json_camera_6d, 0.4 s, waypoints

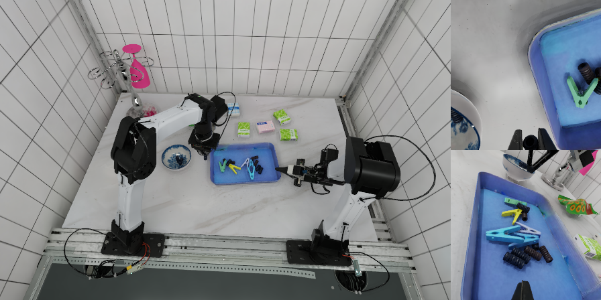R 204 75 899, -93 -14 33, 19 -97 12, 0. L -75 9 904, -1 57 82, 97 20 -13, 14. Camera 833, -1 -57 -82
{"right": {"position": [0.204, 0.075, 0.899], "rotation": [-0.302, -0.174, -0.937, 0.191, -0.974, 0.119], "gripper": 0.000}, "left": {"position": [-0.075, 0.009, 0.904], "rotation": [0.242, -0.793, 0.559, 0.970, 0.204, -0.131], "gripper": 0.014}}

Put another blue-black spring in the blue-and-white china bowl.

{"right": {"position": [0.206, 0.081, 0.907], "rotation": [-0.346, -0.197, -0.917, 0.188, -0.972, 0.138], "gripper": 0.000}, "left": {"position": [-0.185, -0.004, 0.900], "rotation": [0.340, -0.811, 0.476, 0.940, 0.278, -0.198], "gripper": 0.011}}
